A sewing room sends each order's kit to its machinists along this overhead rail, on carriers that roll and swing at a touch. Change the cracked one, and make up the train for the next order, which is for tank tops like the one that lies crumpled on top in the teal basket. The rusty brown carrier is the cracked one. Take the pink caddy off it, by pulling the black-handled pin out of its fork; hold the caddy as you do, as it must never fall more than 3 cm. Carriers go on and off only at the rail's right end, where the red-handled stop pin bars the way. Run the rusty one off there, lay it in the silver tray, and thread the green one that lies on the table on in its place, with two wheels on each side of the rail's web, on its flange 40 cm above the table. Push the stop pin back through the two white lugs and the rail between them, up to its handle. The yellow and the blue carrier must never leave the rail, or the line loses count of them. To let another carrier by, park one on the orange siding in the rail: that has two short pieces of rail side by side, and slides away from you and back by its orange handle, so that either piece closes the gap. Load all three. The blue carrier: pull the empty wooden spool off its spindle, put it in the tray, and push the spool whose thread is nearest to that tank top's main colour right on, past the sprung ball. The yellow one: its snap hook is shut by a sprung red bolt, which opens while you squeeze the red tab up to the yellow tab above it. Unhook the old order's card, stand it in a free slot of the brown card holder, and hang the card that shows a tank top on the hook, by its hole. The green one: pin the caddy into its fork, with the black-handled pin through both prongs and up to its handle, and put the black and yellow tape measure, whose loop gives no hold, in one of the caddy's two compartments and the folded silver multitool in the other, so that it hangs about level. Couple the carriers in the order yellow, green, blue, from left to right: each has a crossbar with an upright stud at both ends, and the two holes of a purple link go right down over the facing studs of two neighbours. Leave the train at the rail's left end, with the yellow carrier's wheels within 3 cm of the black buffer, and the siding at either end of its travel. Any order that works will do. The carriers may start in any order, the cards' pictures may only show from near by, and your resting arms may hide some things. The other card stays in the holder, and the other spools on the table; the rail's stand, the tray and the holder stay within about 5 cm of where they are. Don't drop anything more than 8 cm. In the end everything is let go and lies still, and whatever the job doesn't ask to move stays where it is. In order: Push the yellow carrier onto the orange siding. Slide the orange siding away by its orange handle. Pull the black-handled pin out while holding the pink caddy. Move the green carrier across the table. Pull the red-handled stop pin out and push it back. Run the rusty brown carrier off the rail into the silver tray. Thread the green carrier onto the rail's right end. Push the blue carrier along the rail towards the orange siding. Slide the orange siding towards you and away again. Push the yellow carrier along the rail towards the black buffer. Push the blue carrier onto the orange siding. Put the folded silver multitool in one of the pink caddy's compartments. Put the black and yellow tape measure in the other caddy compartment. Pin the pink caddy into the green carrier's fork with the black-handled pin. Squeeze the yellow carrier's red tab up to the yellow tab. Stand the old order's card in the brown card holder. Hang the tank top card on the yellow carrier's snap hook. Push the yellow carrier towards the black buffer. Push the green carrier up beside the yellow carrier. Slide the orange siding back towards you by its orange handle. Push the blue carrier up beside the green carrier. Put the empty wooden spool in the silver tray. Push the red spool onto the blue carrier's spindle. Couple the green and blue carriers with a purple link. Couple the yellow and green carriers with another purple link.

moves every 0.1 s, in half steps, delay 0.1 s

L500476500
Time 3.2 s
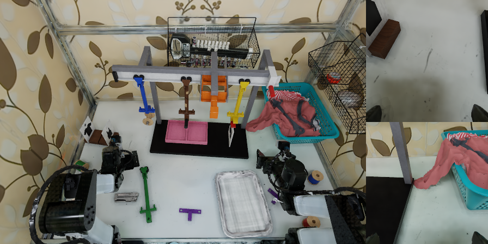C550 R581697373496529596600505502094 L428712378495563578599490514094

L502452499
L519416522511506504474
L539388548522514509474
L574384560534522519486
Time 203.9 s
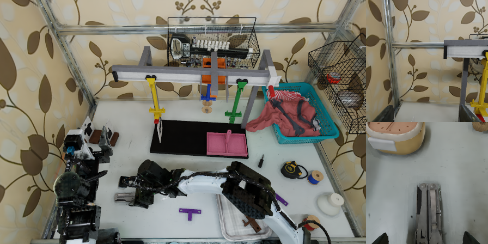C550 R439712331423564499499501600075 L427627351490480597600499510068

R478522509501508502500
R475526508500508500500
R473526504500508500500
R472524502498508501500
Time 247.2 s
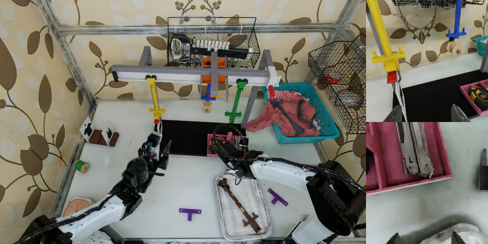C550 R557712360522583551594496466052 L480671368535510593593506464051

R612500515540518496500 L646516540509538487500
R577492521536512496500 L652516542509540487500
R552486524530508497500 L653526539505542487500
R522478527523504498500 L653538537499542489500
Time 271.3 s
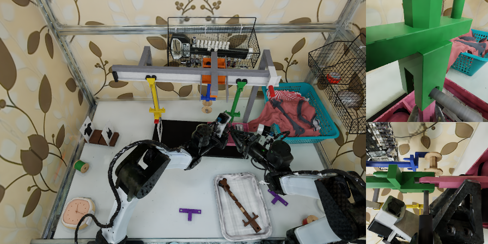C550 R539672379434499575499600500013 L543684394573517567568498427014

R506500504 L503498496
R506500504 L503498496
R504500505 L503498496
R504500505
R504500505
R504500505
R504498503
R504500503
R504500503
R504500503
R504498503
R504498503
R504500503
R504500503
R504500503
R504500503
R504500503
R504500505
R505500506
R505498511
R505498515
R506498522
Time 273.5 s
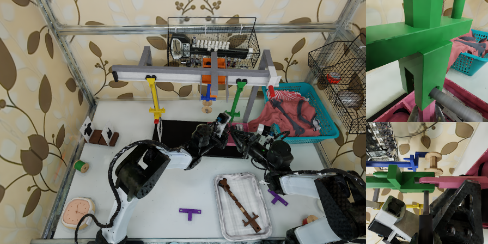C550 R539672380434499575499600501013 L543684395572517567568498427014

R506498526 L503498496
R510498529 L506498495
R513498531 L509498491
R516498532502508499490 L514500487501506502490
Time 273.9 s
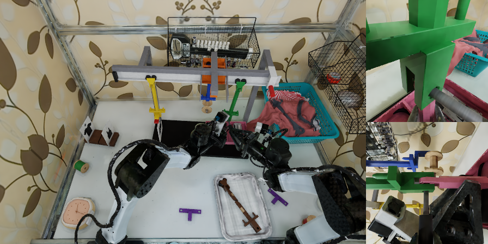C550 R537672381432499574499600501013 L541684396571517568570498428014

R518498533500510500490 L516498483501508502490
R522498532500510500490 L519498480501510502490
R524498531500512500490 L523500478500510500490
R525498528500512500490 L525500474500512500490
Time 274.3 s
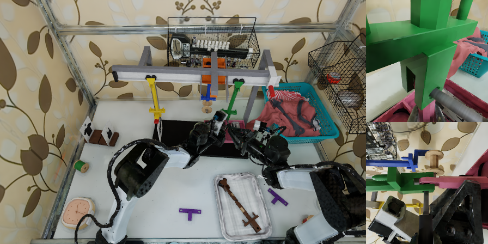C550 R536672383430499572499600501013 L540684398569517570571498430014

R527498527500514500490 L525498474500512500490
R526498525500514500490 L527498473501512502490
R526498525500514500490 L527500473501512502490
R526498525500514500490 L527500473501512502490
R526498525500514500490 L527500473501512502490
R526498525500514500490 L527498473501512502490
R526498525500514500490 L527500473501512502490
R525498524500514500490 L527500473501512502490
R523498520500514500490 L527498473501512502490
R523500515500514500490 L527498473501512502490
R522500509500514500490 L527498473501512502490
R521500503500514500490 L527500473501512502490
R521500497500514500490 L527500473501512502490
R521500488500514500490 L527500473501512502490
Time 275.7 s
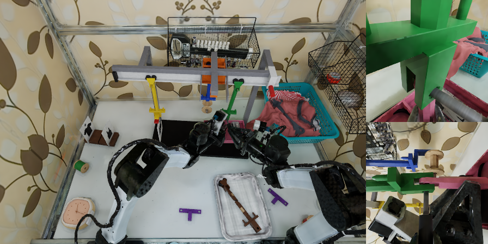C550 R536672383431499572499600501013 L540684398569517570571498430014

R519500484500514500490 L524500475501512502490
R515500480500512500490 L521500479501510502490
R510500480500508500490 L514498484501508502490
R507500477500506500490 L512498488501506502490
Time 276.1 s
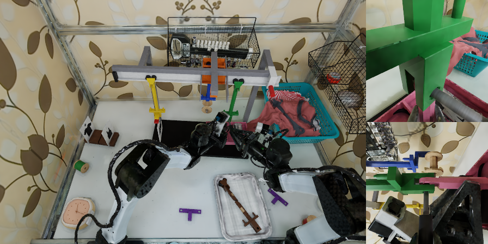C550 R538672380434499575499600501013 L542684395572517568569498427014

R502500477 L507500492
R500500478 L503498496
R499500480
R497500484
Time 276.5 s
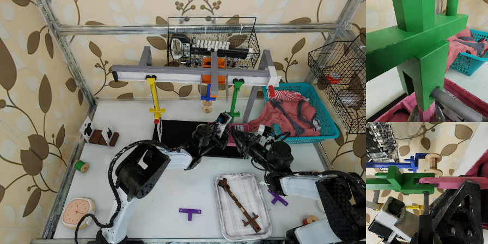C550 R539672379436499577499600500013 L544684394574517566567498426014

R495500485 L497500504
R495500485 L495500504
R495500485 L495500504
R496500487 L495500504
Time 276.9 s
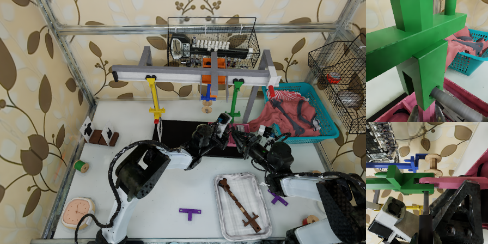C550 R540672379437499577499600500013 L544684393574517565566499425014

R492500488 L495500507
R490500489502494499490 L493498508
R488500488502490499490 L492498511
R488500490502492499490 L492498511
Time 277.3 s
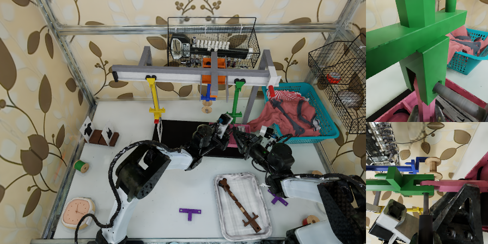C550 R541672379439499579499600501013 L545684393575517564565499424014

R488500490502492499490 L492498511
R491500491502492499490 L492498511
R492500493502494499490 L492498511
R492500493500494500490 L493498508
R494500496 L496496506
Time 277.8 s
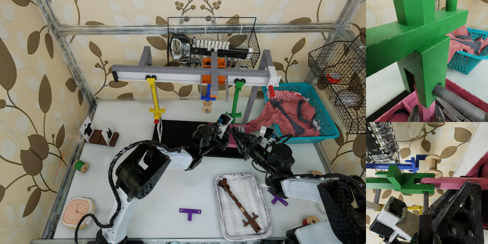C550 R540672378437499578499600501013 L544685393574518564566499425014

L497492504
L498490505
L499490503
L501490502
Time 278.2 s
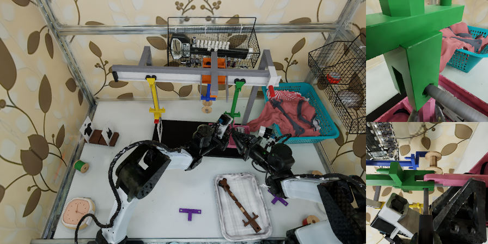C550 R539672377436499577499600501013 L544686393574519564566499425014

L501490502
L499490503
L501490502
R501502502 L497490504
R498502501 L492490506503498496490
R495504498498502501490 L491492504
R493504499496504500490 L487494502502500495490
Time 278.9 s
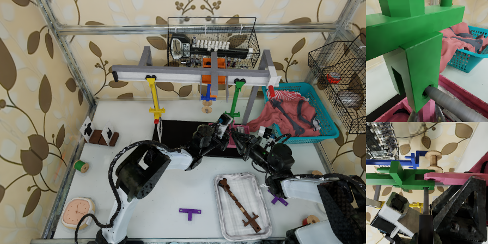C550 R539672377435499576499600501013 L544685393574519565566499425014

R496502500498504501490 L487494502
R501500502 L486496503
R504500505 L484500499
R506500504 L483502497
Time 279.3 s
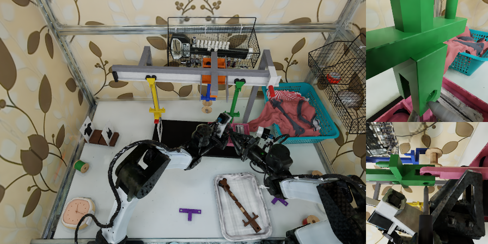C550 R538672377436499577499600501013 L543684394573517566567498426014

R504500503 L488500497
R504500503 L489498496501500497490
R504500503 L492496497
L493496495
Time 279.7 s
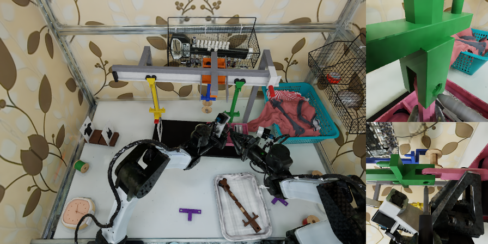C550 R538672377436499577499600501013 L542684395573517566567498426014

L493498495
L493500495
L493500495
L493500495
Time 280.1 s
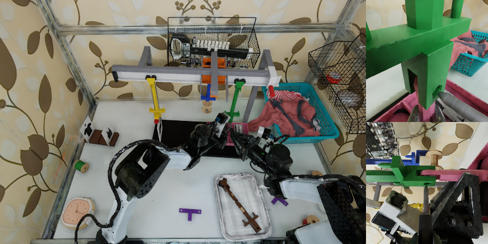C550 R538672377437499577499600501013 L542685394573516566567498426014

L495496498
L497490499
L500488500
L502492499
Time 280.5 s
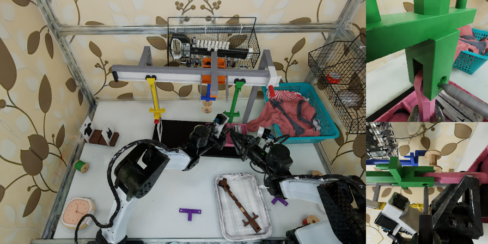C550 R538673377437499577499600500013 L541684394573516567568498426014

L503498496
L504504498
L502506499
L502506499
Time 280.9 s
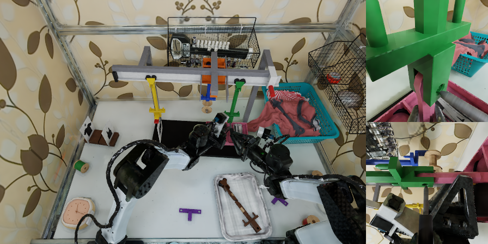C550 R538672377437499577499600500013 L541683394573515566567498426014

R501498502 L505506497
R503498505 L509504496
R503498505 L507504497
R500498504 L504504500
R500498504 L503504501
R500498504 L503504501
R500498504 L503504501
R500498504 L503504501
L503504501
L503504501
R498504501 L503504501
L503504501
L503504501
L503504501
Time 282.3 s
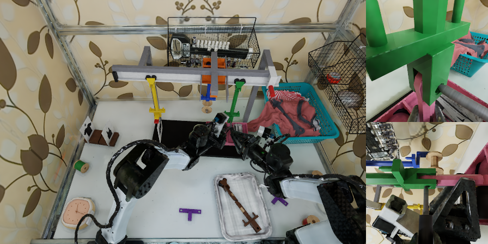C550 R538672378437499578499600500013 L541683394573515566567498426014

hold
hold
hold
hold
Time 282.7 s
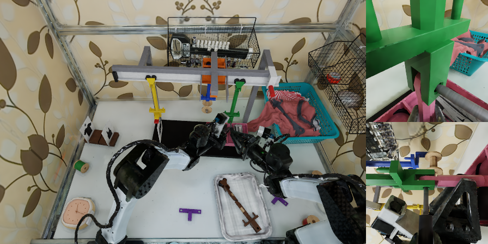C550 R538672378437499578499600500013 L542684394573516566567498426014

hold
hold
hold
hold
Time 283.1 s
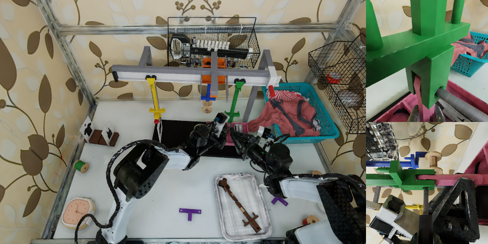C550 R538672378437499578499600500013 L542683394573515566567498426014

R497500499
R496500500 L500504500
L500504500
R498498501 L500504500
R498496501 L500504500
R498496501 L500504500
R499496503
R500496504 L500504500
R500498504 L502504499
R501500506
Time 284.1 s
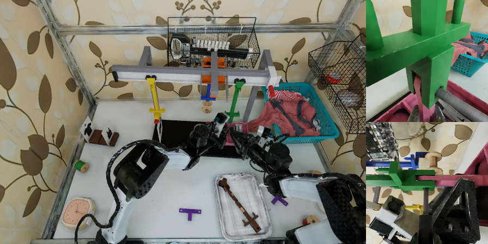C550 R538672378437499578499600500013 L542683394573515566567498426014

R502500508
R503498512
R505498511
R504500509
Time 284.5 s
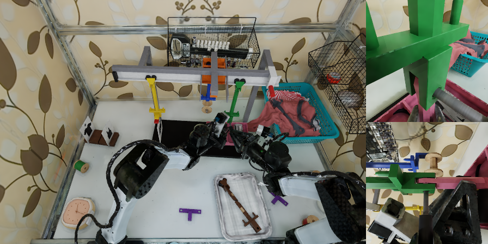C550 R538672379437499577499600500013 L542683394573515567568498426014

R503500507
R505500506 L502504499
R505500506 L504502498
R507500505 L503502496
